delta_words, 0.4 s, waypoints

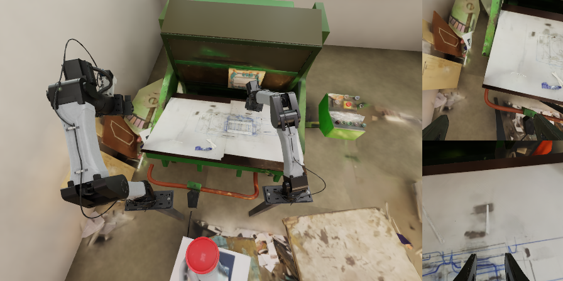R 259 935 714, 20 89 40, 95 -7 -30, 30. L -345 542 412, -2 88 48, 100 0 5, 92. Camera 1021, -1 89 46, 100 1 0

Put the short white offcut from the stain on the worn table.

R right 5 down 52 away 27 tipaway 1
